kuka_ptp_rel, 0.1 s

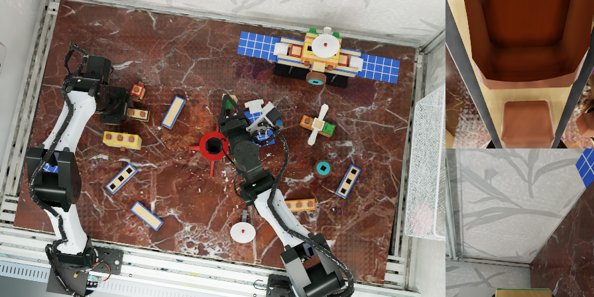R joints 36 102 56 37 13 78, 445 -30 215, 91 38 -14, -3 -28 -96, 31. L joints 1 124 93 -56 19 -88, 421 256 35, 6 -34 -94, 100 -1 6, 31. Camera 126 -62 1361, 17 3 -98, 15 -99 0

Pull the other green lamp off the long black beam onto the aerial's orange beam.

R: GRIP(0.0)
L: PTP_REL {A1 0.01, A2 0.04, A3 0.01, A4 -0.17, A5 0.01, A6 0.01}
L: GRIP(0.0)
